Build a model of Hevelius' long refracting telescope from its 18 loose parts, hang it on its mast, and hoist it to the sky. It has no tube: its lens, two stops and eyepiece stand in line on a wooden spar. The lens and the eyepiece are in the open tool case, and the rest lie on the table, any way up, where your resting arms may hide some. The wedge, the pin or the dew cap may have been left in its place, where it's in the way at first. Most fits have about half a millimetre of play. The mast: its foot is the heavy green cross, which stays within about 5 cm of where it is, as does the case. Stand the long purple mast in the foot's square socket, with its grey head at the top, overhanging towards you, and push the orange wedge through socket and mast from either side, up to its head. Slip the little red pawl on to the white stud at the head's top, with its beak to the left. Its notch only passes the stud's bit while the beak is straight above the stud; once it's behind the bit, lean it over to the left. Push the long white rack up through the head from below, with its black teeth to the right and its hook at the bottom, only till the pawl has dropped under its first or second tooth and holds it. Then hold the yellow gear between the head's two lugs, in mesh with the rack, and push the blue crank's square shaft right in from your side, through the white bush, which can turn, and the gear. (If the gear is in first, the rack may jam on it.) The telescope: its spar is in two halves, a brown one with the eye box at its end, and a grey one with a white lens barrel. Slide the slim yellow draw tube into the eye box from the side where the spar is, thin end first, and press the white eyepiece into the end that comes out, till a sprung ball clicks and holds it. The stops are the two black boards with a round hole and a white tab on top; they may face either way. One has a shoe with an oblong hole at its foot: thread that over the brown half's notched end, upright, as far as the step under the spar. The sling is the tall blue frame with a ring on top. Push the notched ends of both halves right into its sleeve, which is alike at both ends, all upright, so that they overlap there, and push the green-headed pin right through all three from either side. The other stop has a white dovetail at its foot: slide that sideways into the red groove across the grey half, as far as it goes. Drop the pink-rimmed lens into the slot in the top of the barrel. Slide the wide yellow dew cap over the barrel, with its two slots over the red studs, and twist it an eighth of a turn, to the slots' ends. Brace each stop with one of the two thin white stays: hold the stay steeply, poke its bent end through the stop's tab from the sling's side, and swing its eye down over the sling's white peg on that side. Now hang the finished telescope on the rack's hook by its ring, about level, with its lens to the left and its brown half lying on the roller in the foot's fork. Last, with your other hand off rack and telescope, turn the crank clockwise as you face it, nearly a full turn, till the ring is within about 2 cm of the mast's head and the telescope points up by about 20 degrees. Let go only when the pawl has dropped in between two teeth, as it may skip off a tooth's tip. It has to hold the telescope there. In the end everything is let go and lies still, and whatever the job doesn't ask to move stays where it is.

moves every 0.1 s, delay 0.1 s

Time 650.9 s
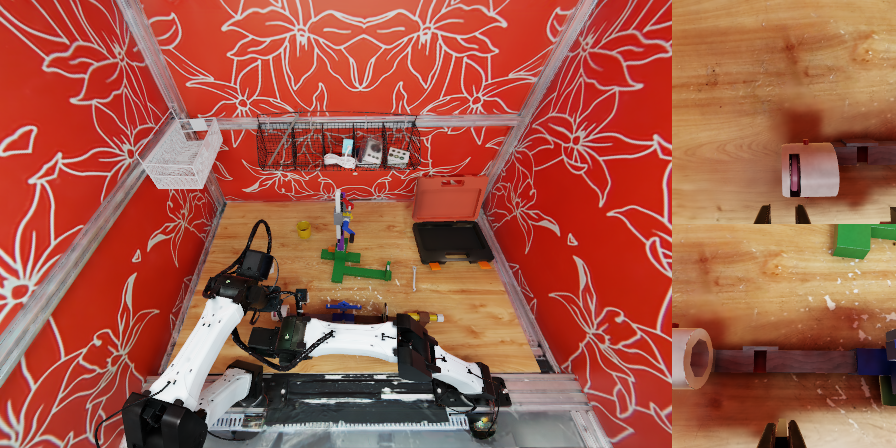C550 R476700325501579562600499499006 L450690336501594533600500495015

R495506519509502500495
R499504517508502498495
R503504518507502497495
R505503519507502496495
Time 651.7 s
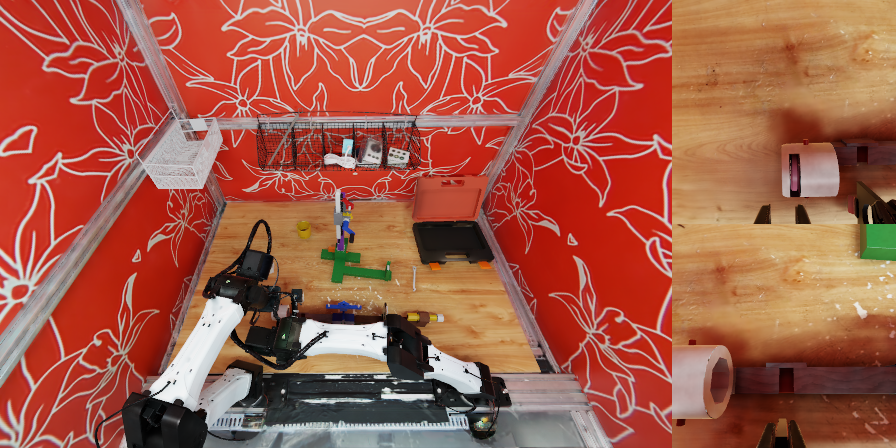C550 R472705329499576565600504498006 L450690336501594533600500495015

R507501516506501495495
R508500514506501495495
R510500512505502494495
R511500511505502494495
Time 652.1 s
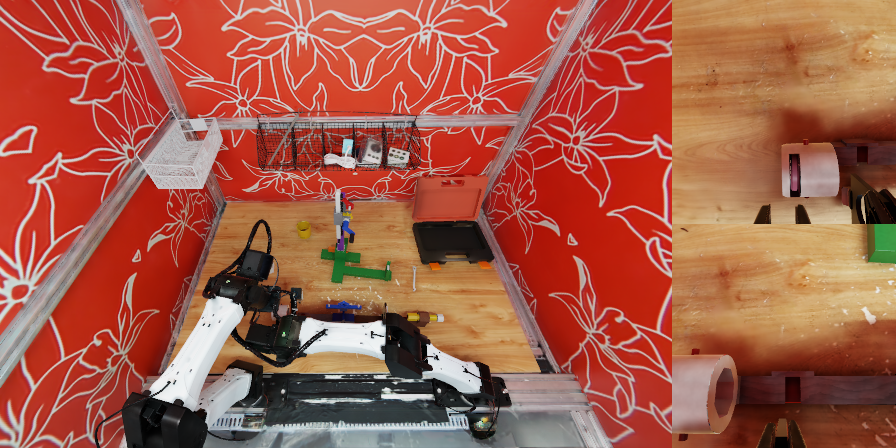C550 R470705331497576565600505498006 L450690336501594533600500495015

R511499511505502493495
R511497511505502494495
R510497509504502495495
R507495506503501496495
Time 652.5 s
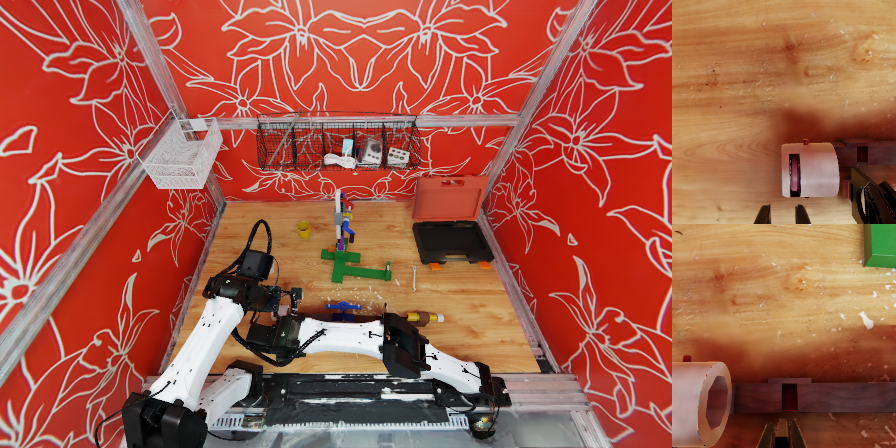C550 R472706333500574567600502497006 L450690336501594533600500495015

R504495503
R501497501
hold
hold
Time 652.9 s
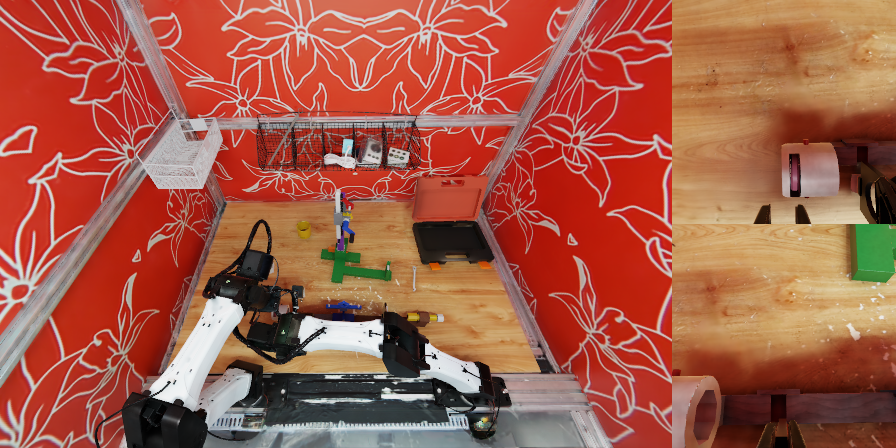C550 R473705334502572569600500497006 L450690336501594533600500495015

hold
L499502499497495496540
L499504498493491491540
L499505496489485486529
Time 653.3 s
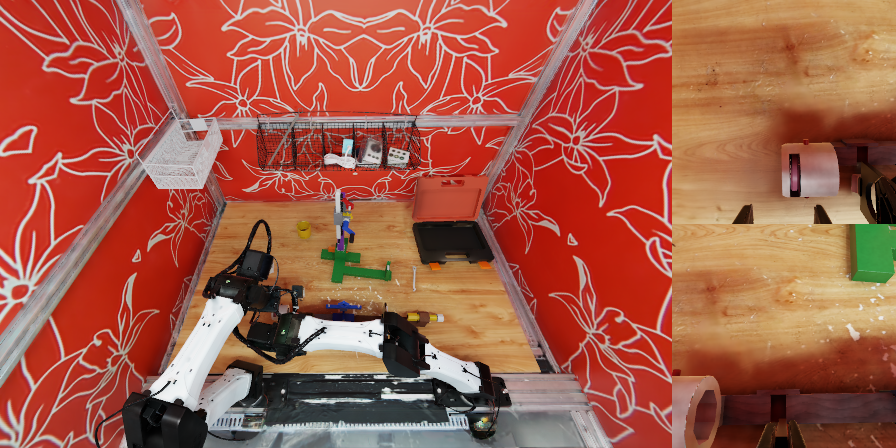C550 R473705334502572569600500497006 L449690337503595531600498498054

L499506493486482482510
L501506491484478478505
L503506488482476474500
L505506488482474471500
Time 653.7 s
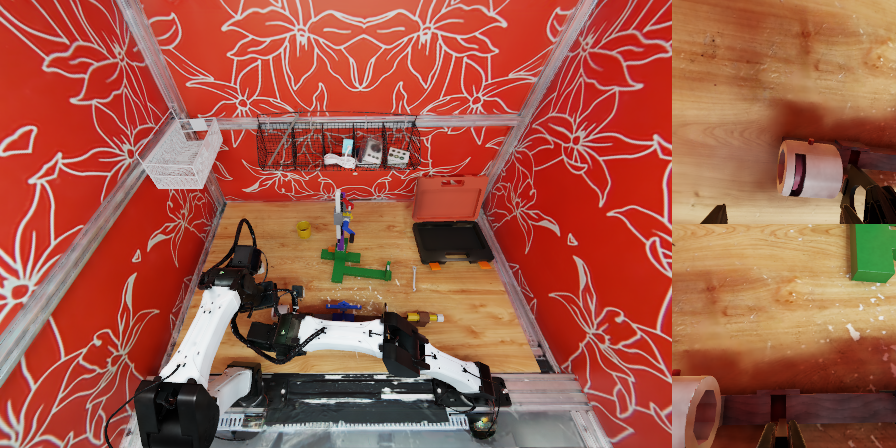C550 R473705334502572569600500497006 L447693336514597520596481522063

L507505487483473470500
L509505487484473469500
L510505487484472468500
L510507486484472467500
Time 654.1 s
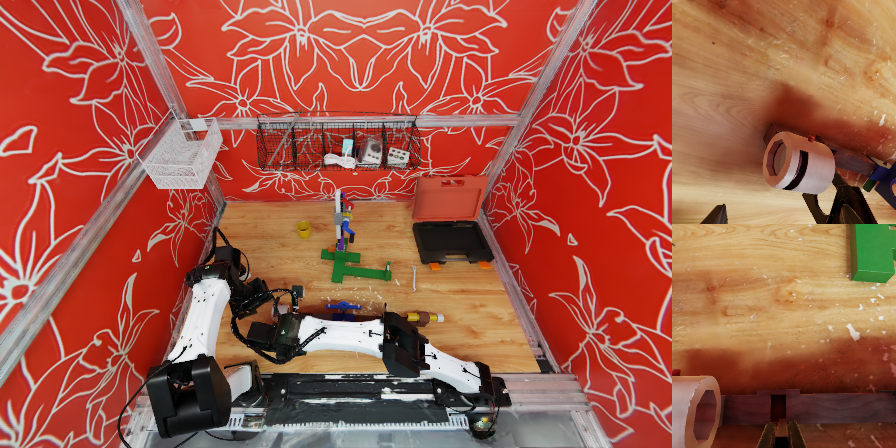C550 R473705334502572569600500497006 L446694335535592517576461552063

L511509484484471466500
L512508484486472465500
L512506485487472465500
L513504488489474467500
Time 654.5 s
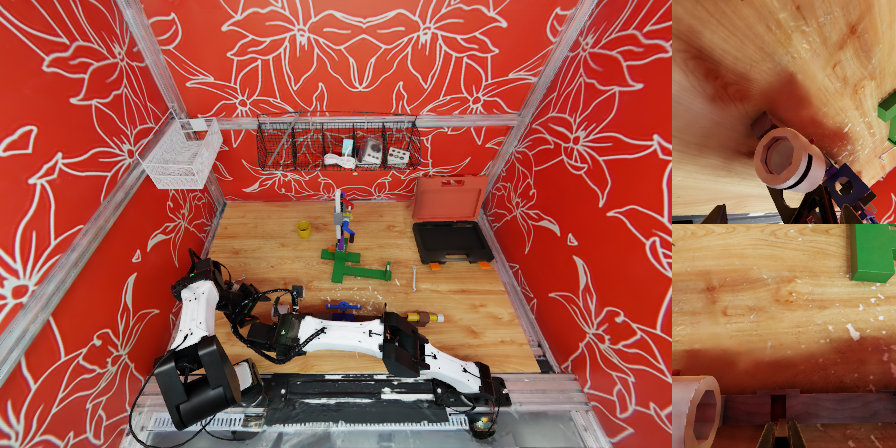C550 R473705334502572569600500497006 L445697332555581522543450576063

L514503490491476469500
L518504494493481473500
L521505498495484477500
L518503500496490483500
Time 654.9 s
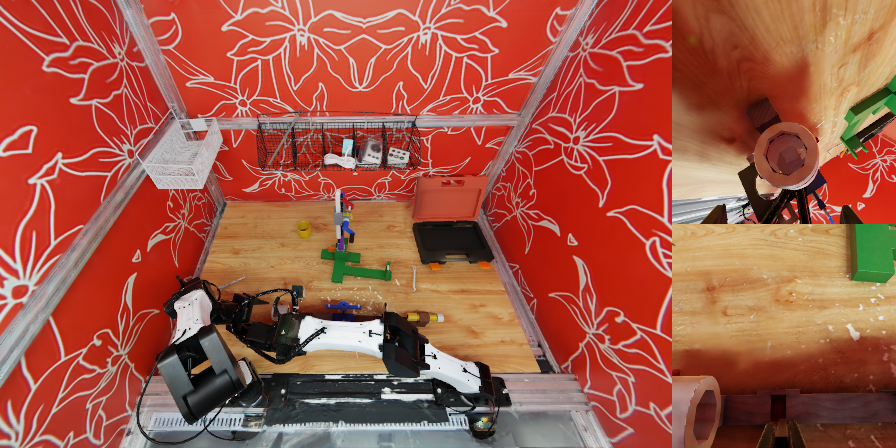C550 R473705334502572569600500497006 L447700331567568530514449585063

L512500500497493489500
L508497500499496492500
L507498497498497493500
L508498495498498494500
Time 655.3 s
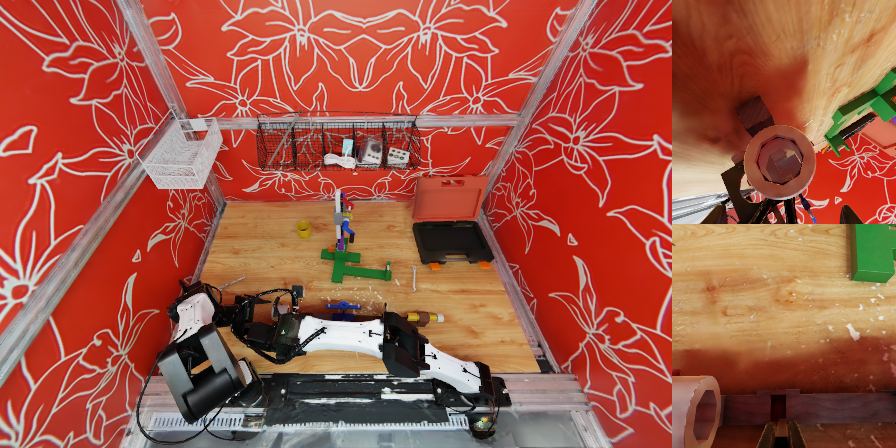C550 R473705334502572569600500497006 L448700332569564534507448585063

L509499494497499494500
L508499495497499495500
L505498496498499496500
L503499497
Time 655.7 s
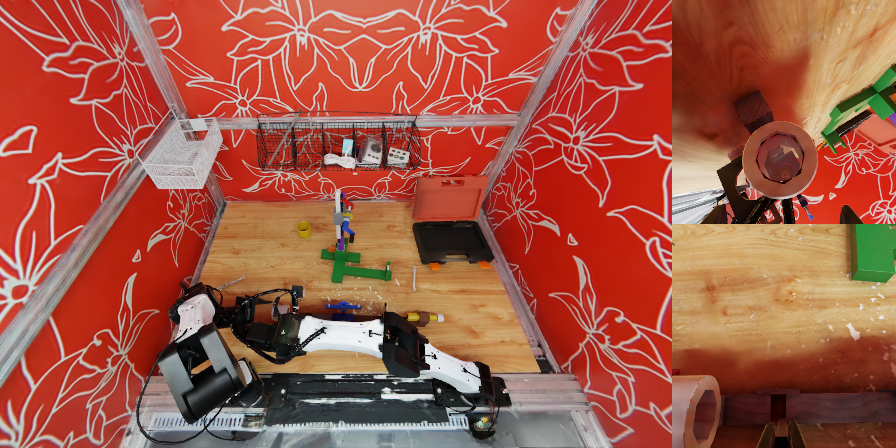C550 R473705334502573569600500497006 L450700331571562534504449586063

L502499497
L502500498
hold
hold
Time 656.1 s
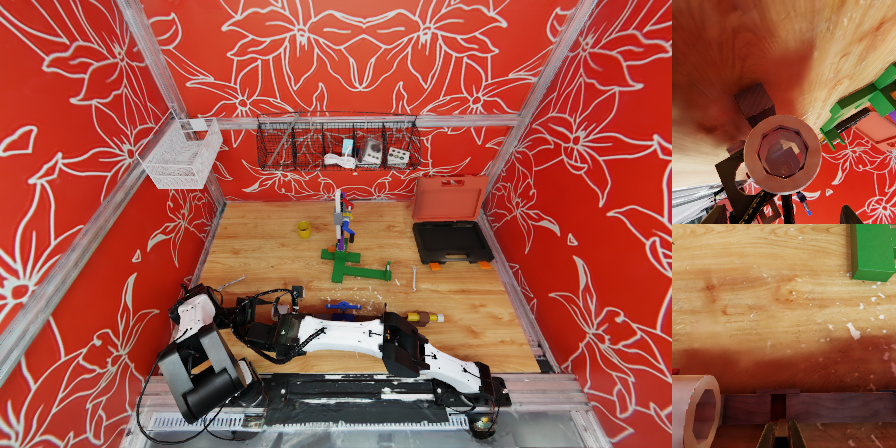C550 R473705334502573569600500497006 L450700331572561533503450586063

hold
L504504502
L509507504
L514511507
L513511511
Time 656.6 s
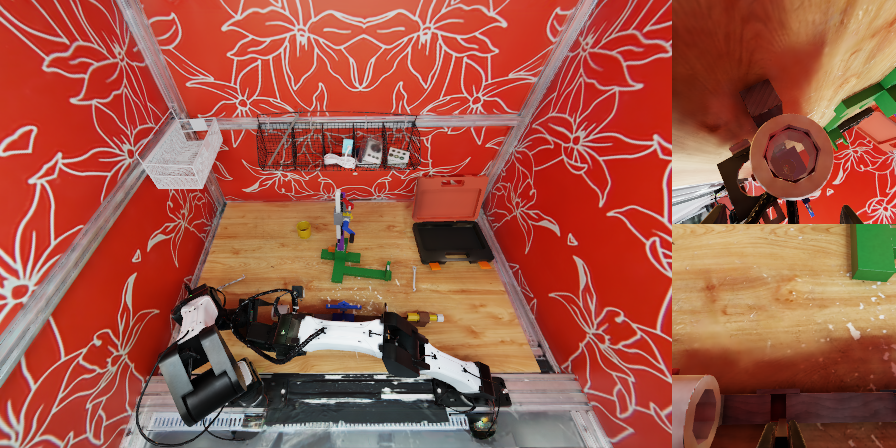C550 R473705334502573569600500497006 L454702330573561531503452588063

L508508513
L504507515503498501500
L504506515503498501500
L504507513503499501500
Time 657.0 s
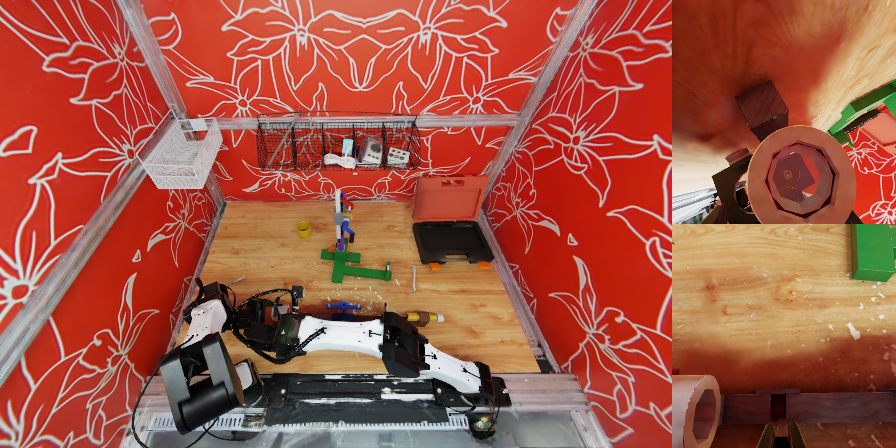C550 R473705334502573569600500497006 L457705331573561531503452588063

L504506512503499501500
L503505512503499501500
L503505512503499501500
L504505511503499501500
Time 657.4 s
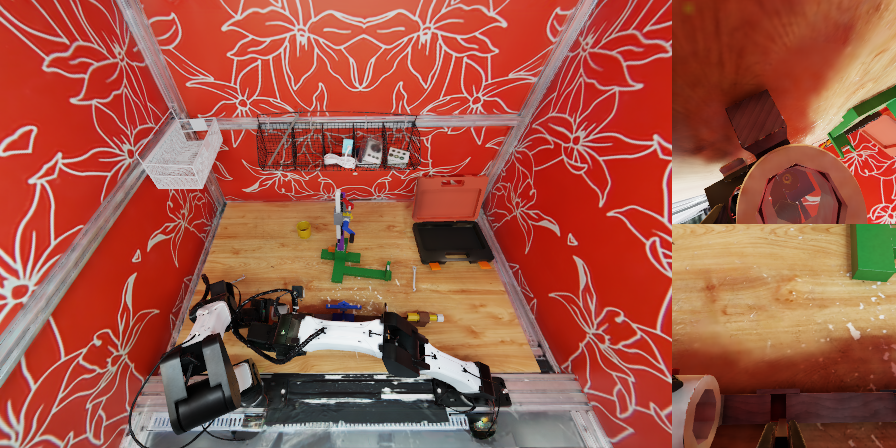C550 R473705334502573569600500497006 L459707333573561531503453588063

L503504510503499501500
L501502509503499501500
L498501509503499502500
L498500508504500502500
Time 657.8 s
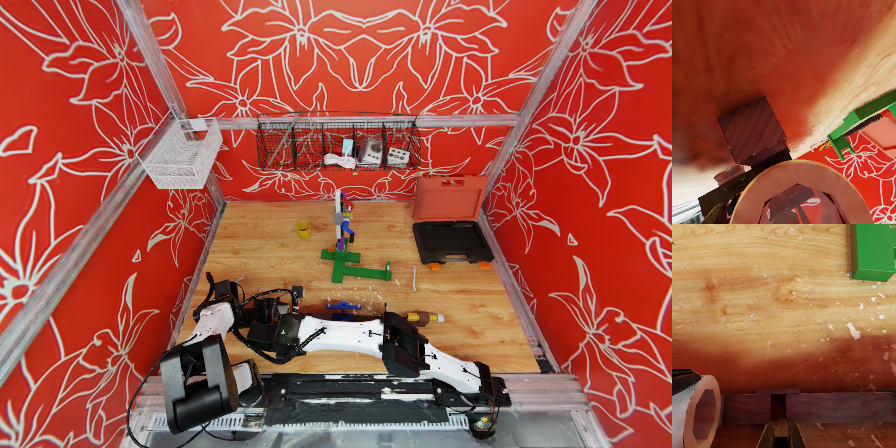C550 R473705334502573569600500497006 L460708333573561531502453588063

L498500507504500502500
L498500505503500502500
L499500503
hold
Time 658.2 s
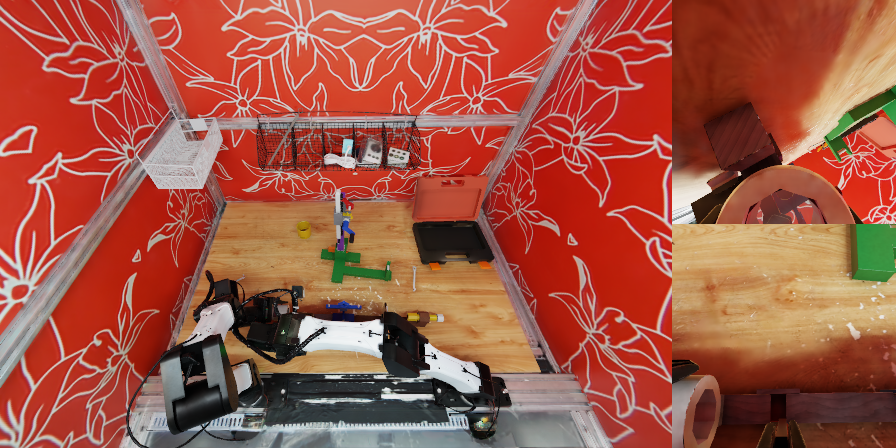C550 R473705334502573569600500497006 L460707335572561533502451587063

hold
hold
L499502499
L499502499
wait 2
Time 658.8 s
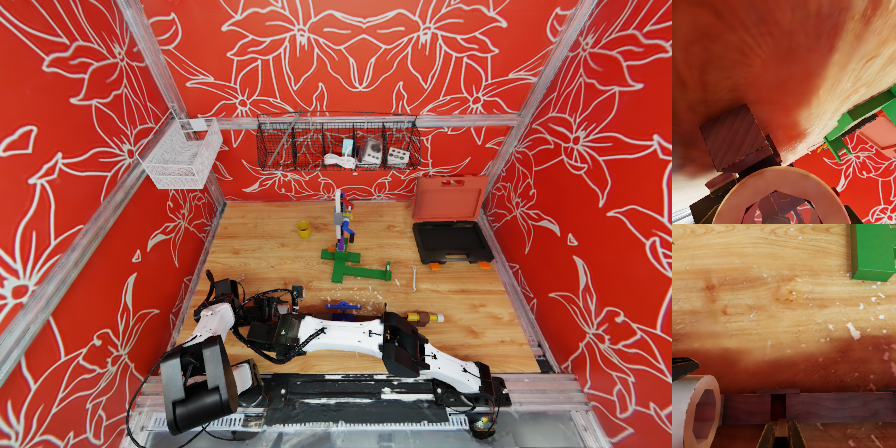C550 R473705334502573569600500497006 L460708335572561533502450587063

hold
L500500500500500500460
L500500500500500500460
L500500500500500500460
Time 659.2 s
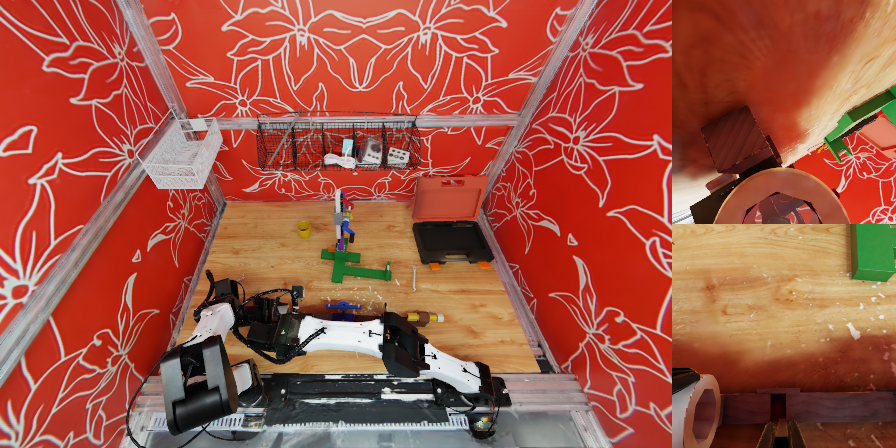C550 R473705334502573569600500497006 L460708335572561533503450587049

L500500500499500500460
L500500500499500500460
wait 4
R501499502
R502499505
R502498508
R503498511500501500495
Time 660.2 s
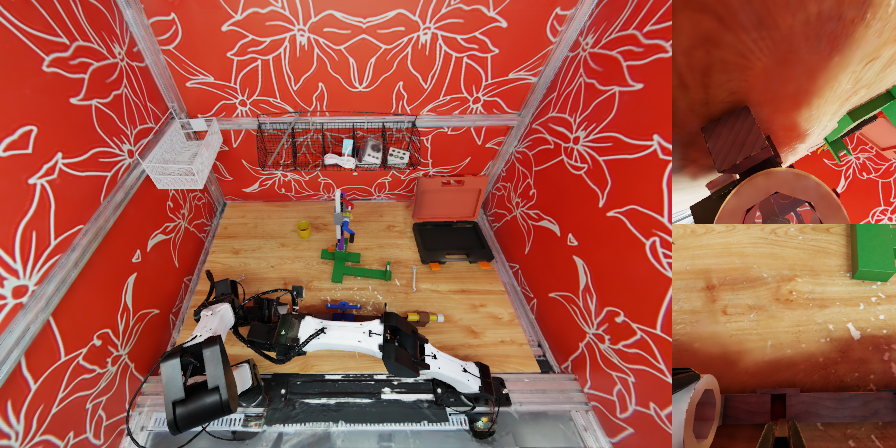C550 R473705334502573569600500497006 L460708335572561533502451587049

R503498510
R503498510
R503498509
R502498507
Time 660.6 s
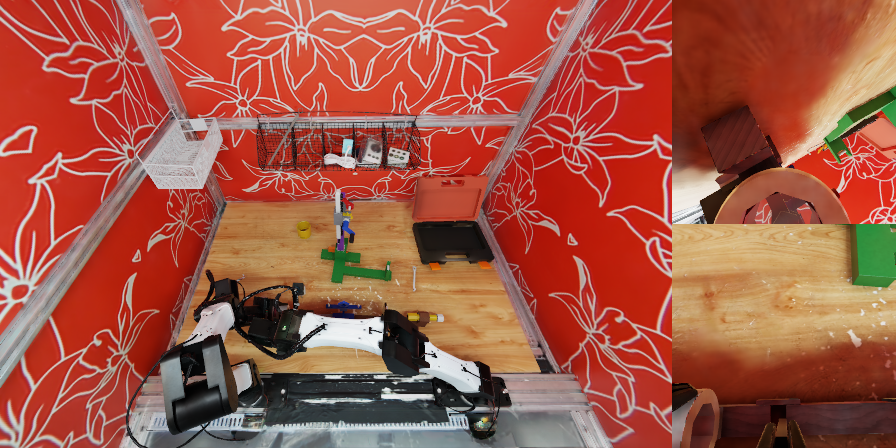C550 R473705336502573569600500496006 L460708335572561533502451587049

R503498506
R503498504
R503498504
R503498504
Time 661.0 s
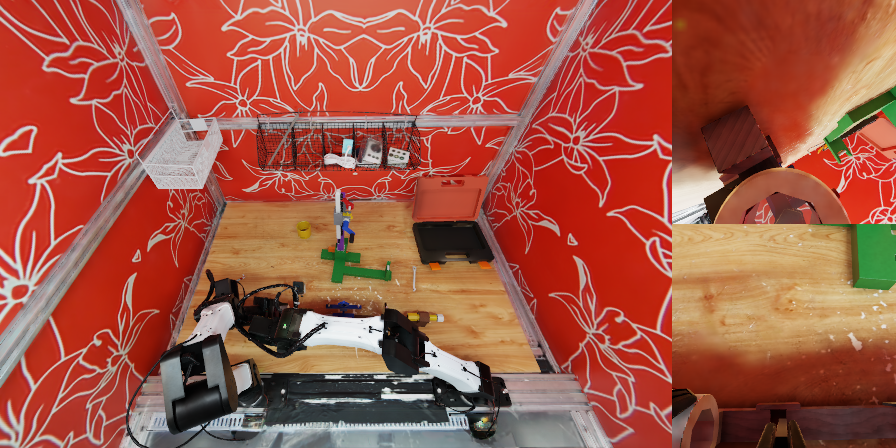C550 R473705337502573569600500496006 L460708335572561533502451587049

R503498504
R503498503
R503498502
R502498501
R502498500
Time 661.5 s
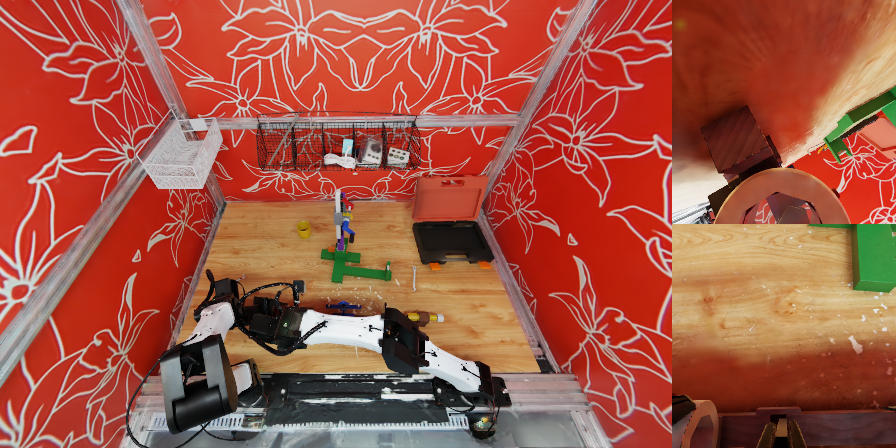C550 R473705338502573568600500496006 L460708335572561533502451587049

R501498500
R501498500
R501497500
R501497500
R501497500
R501498500
R501498500
R501498500
R500496498
R499495495
R498495495500499500495
R498493495
R497492494
R497492494
R497493494
R497496495
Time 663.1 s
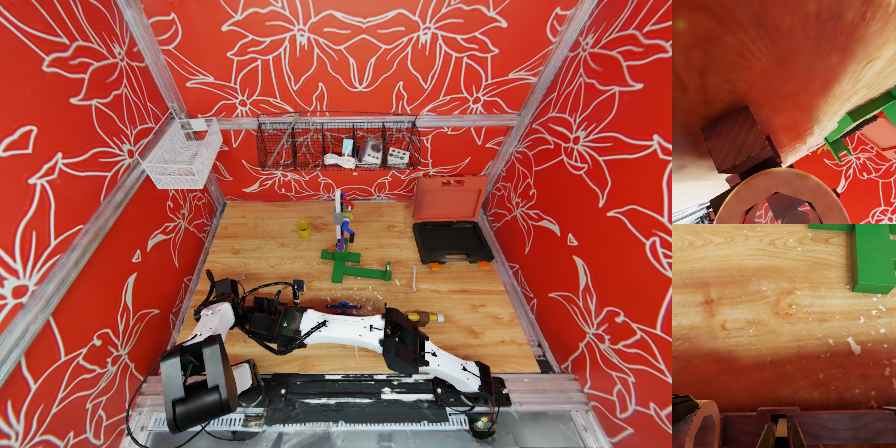C550 R473704338502573568600500496006 L460708335572562533503451587049

R497497495
R496499497
R495500498
R495502498
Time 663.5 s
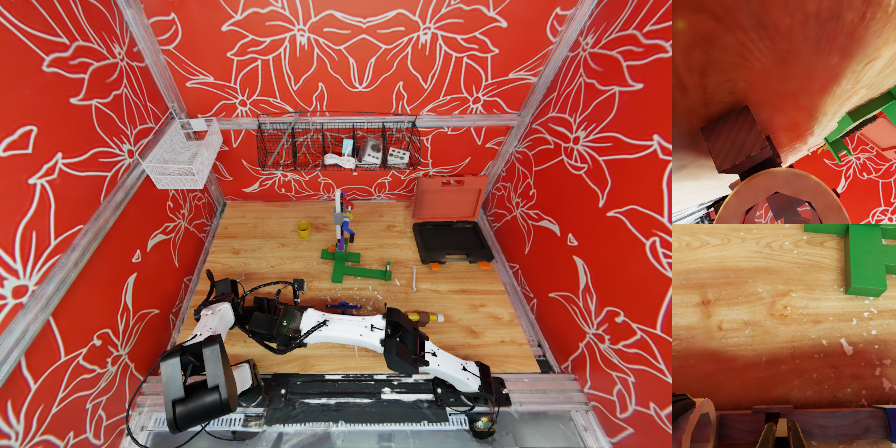C550 R474703337504573568600498496006 L460708335572562533503451587049

R495502498
R496502499
R497502500
R497502501
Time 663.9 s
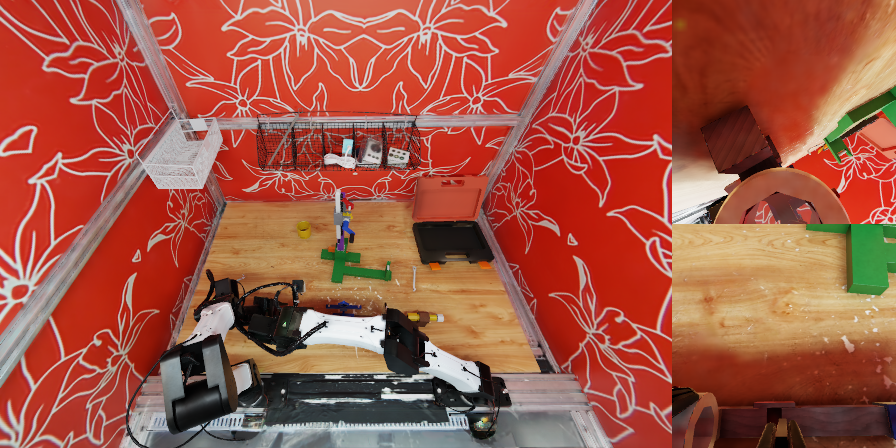C550 R474703337503573568600498497006 L460708335572562533503451587049

R498502501
R498502501
R499502501
R500502501
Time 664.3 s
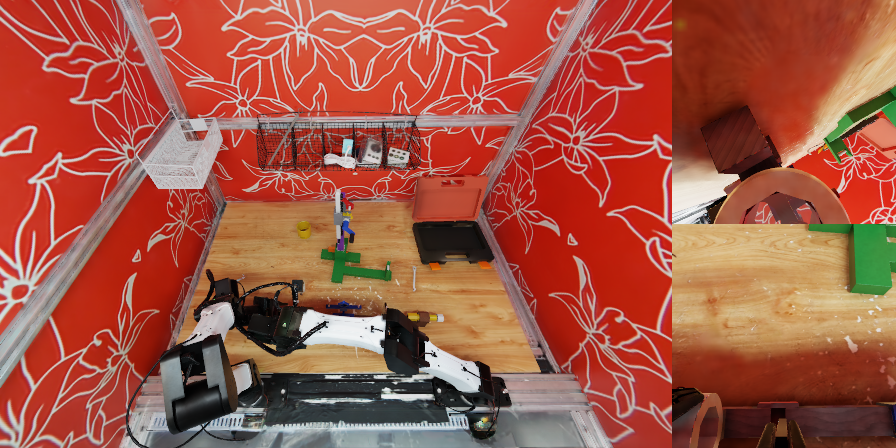C550 R473703337502573568600500497006 L460708335572562533503451587049

R500502500
R501503500
R501503501
R501503500
R501503500
R501503500
R500504500
R500505500
R499506500
R499503500
hold
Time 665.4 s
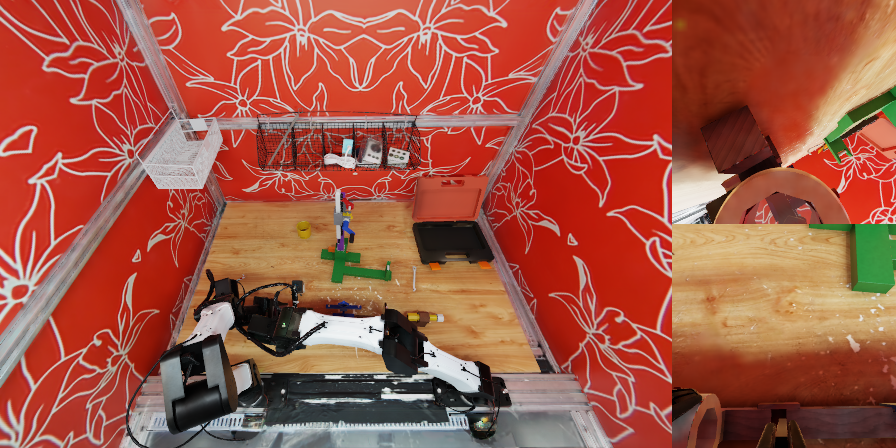C550 R473704337503573568600499497006 L460708335572562533503451587049

hold
hold
hold
hold
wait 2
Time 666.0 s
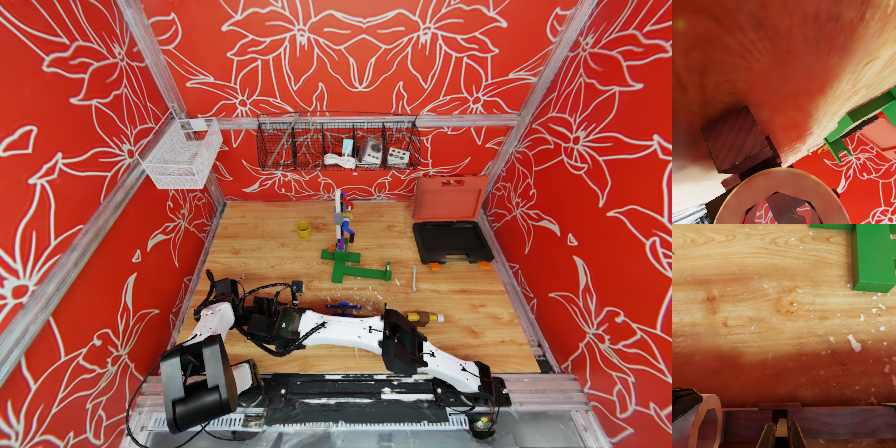C550 R473704337503573568600500497006 L460708335572562533503451587049

hold
R499500501
R498499502
R499500504
R502501507
R503502506
R503502506
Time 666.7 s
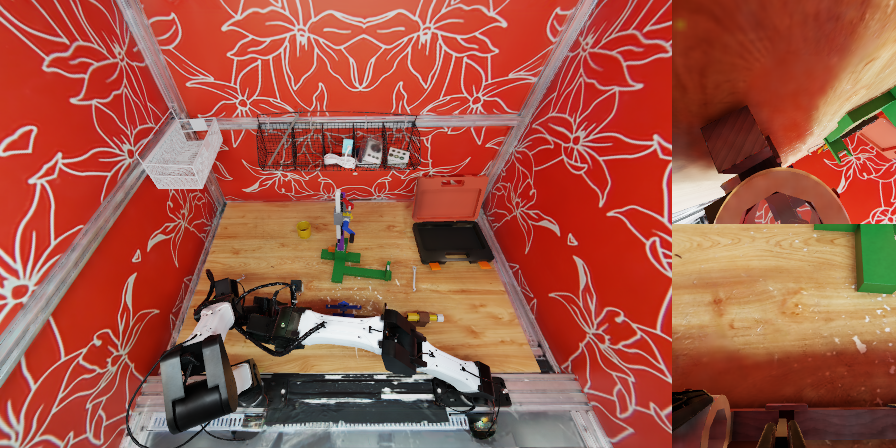C550 R471703337501573569600501497006 L460708335572562533503451587049

R503502507
R503502508
R503502509
R503502508
R503502507
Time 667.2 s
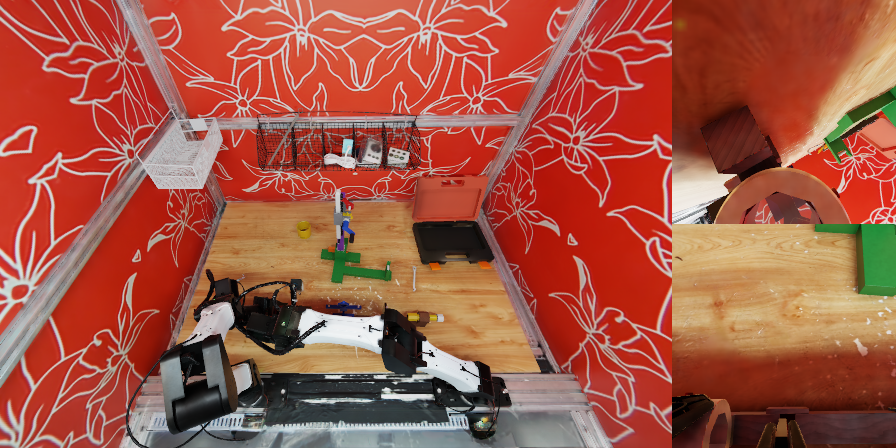C550 R471703338501573569600501497006 L460708335572562533503451587049

R503502507
R503502507
R503502507
R503502507
R503502507
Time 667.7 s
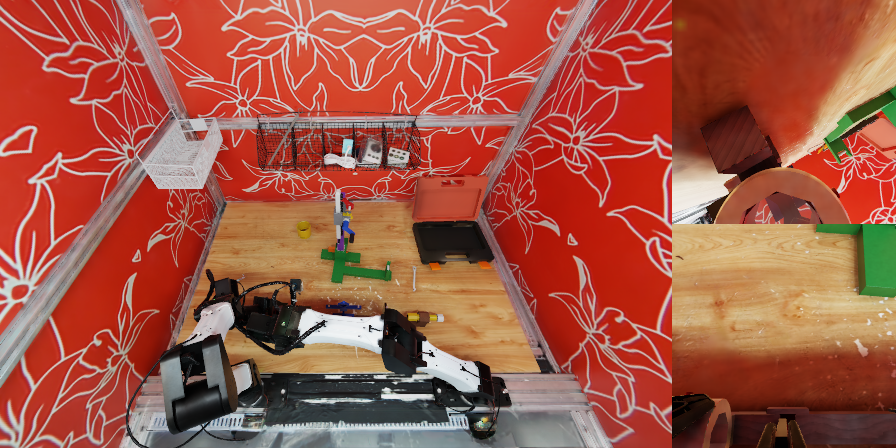C550 R471703338501573569600501498006 L460708335572562533503451587049

R504502506
R504502506
R504502504
R504501503 L500500498
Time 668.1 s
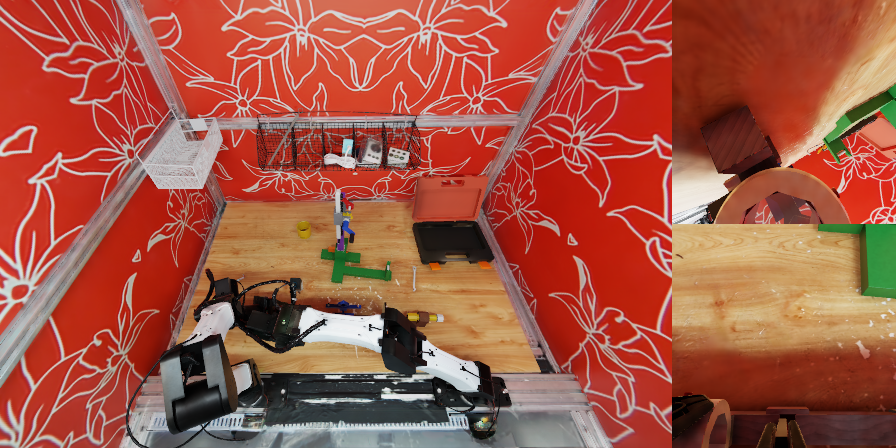C550 R471704338501573568600501498006 L460708336571562533503450587049

R504501503 L501501498
R503501503 L501501498
R503500503 L501500498
R503500503 L500501498
R503500502 L500501498
R503500502 L501500498
R503500502 L501501498
R503500502 L501501498
R503500502 L500501498
R503500502 L501500498
R503500502 L501500498
R503500502 L501500498
R503501499 L500500498
R502500496 L500500498
R502501495 L501500498
R503500495 L501500498
R503500495 L501500498
R503500495 L500500498
R503500495 L501500498
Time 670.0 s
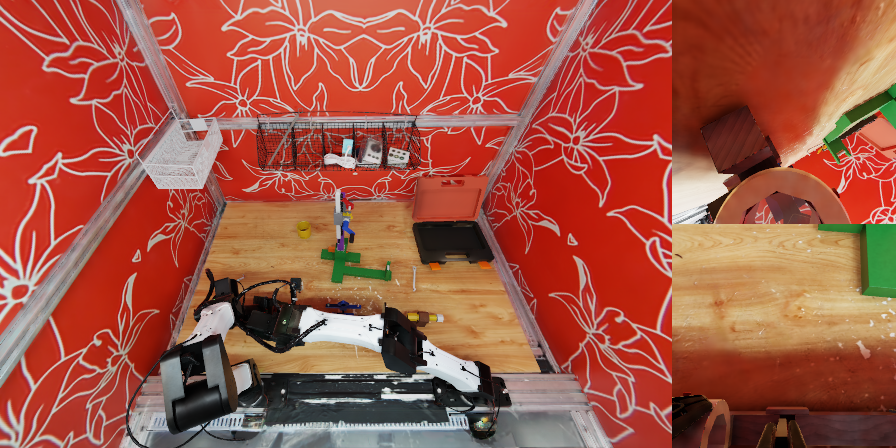C550 R471704338501573568600501498006 L460708336571562533503450586049

R502500496 L501500498
R502500495 L501500498
R502500495 L500500498
R502500495 L500500498
R502500496 L501500498
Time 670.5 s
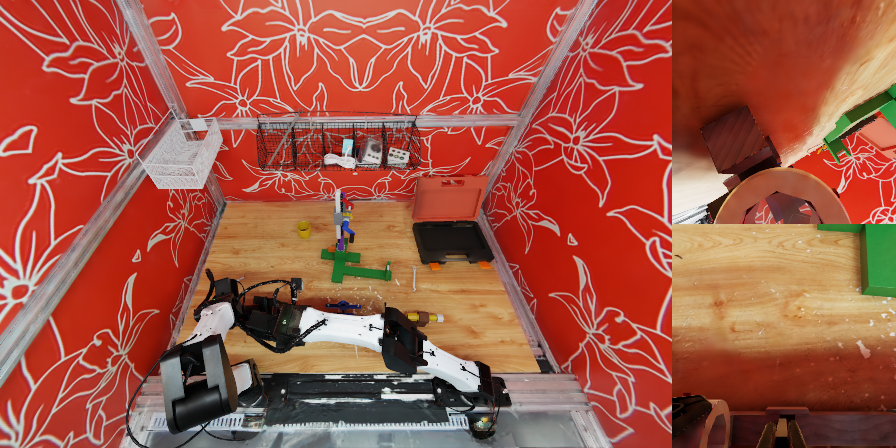C550 R471704338501573568600502497006 L460708336571562533503450586049

R502500496 L501500498
R502500496 L501500498
R502500497
R502500498
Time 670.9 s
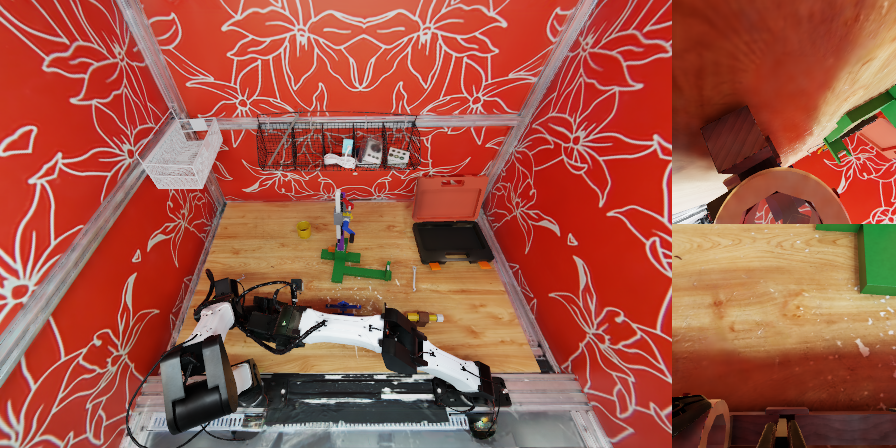C550 R471704338501573569600502497006 L460708335571562533503450587049

R502500499
hold
hold
hold
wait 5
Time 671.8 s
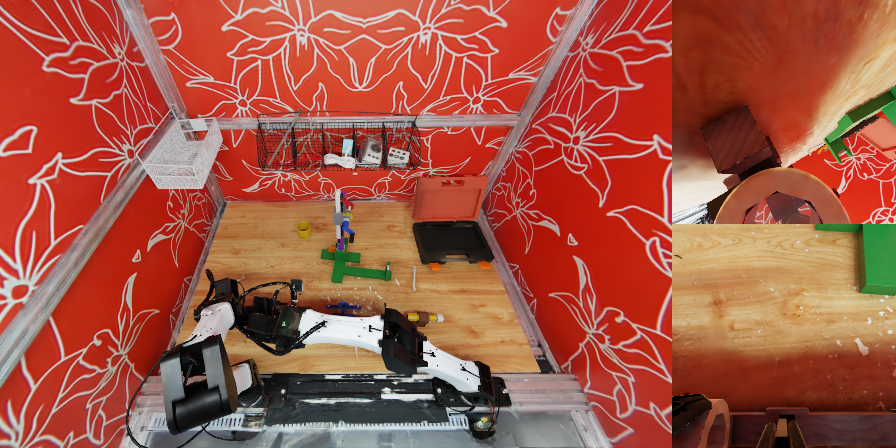C550 R472704338502573569600500497006 L460708335572562533503451587049

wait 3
R500499502
R501499505
R501499506
R501499507
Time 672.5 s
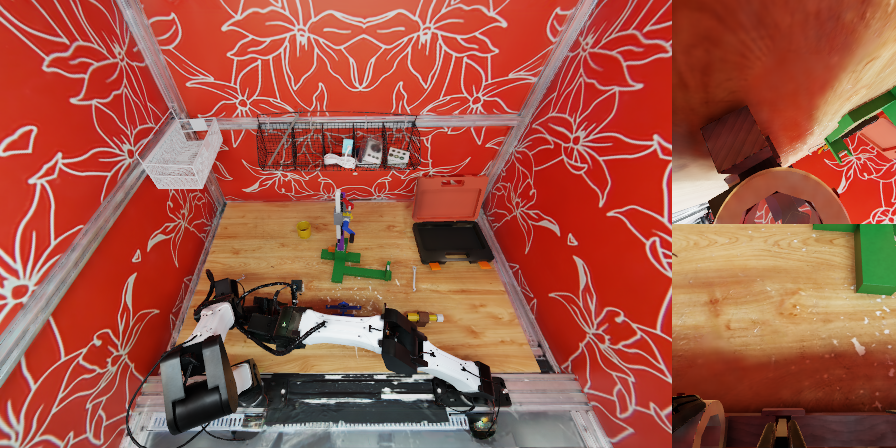C550 R472704338502573569600500497006 L460708335572562533503451587049

R500499508
R500499510
R501499511
R501499511
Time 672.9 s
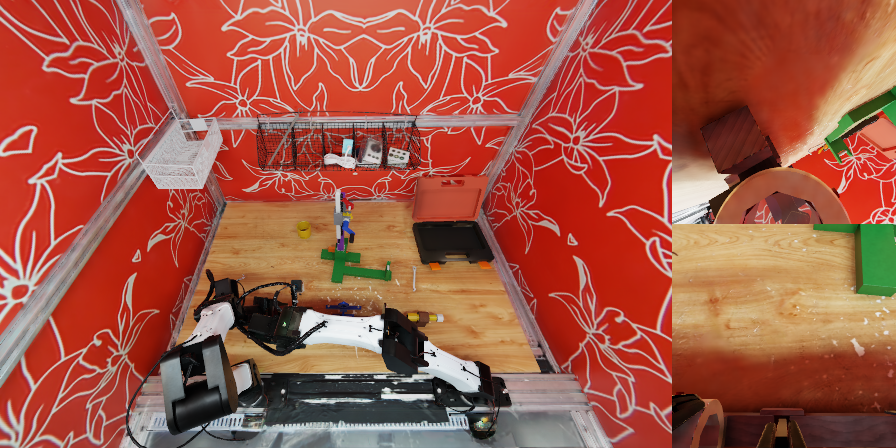C550 R472704338502573569600499498006 L460708335572562533503451587049

R501499511
R501499511
R501499511
R501499510
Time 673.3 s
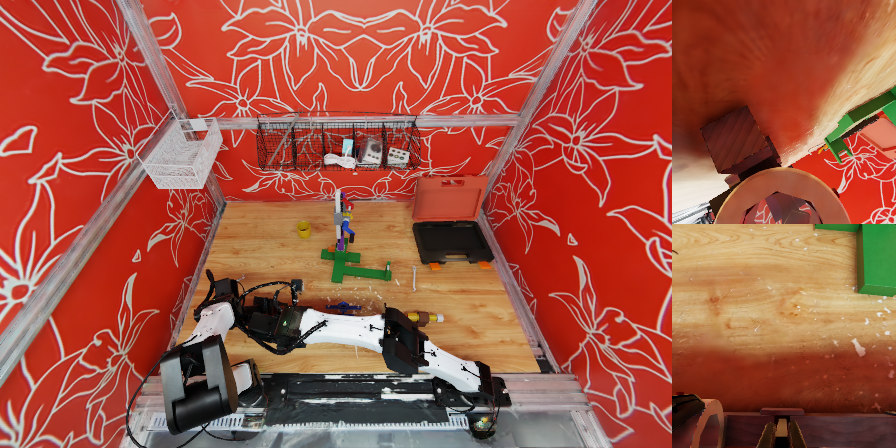C550 R472704338501574568600500498006 L460708335572562533503451587049

R501498509
R501498509
R501498510
R501498509
R501498509
R501498509
R501498509
R501498509
R501498509
R501498509
R501498509
R501497509
R501497508
R500497506
R499496505
R499496504
R499496504
R499496504
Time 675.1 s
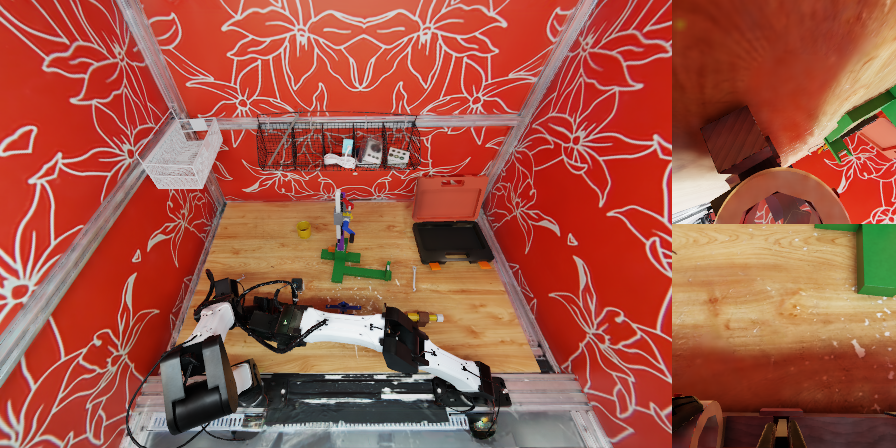C550 R472704338501574568600500498006 L460707335572562533503450587049

R499496504
R499496504
R499496503
R498496503
R498497502
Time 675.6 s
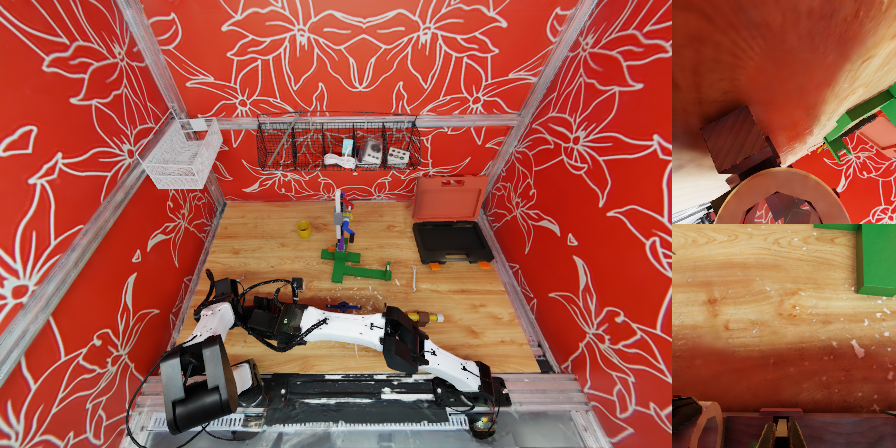C550 R473704339502574567600500498006 L460707335572561533503450586049

R498497502
hold
hold
R499499500
hold
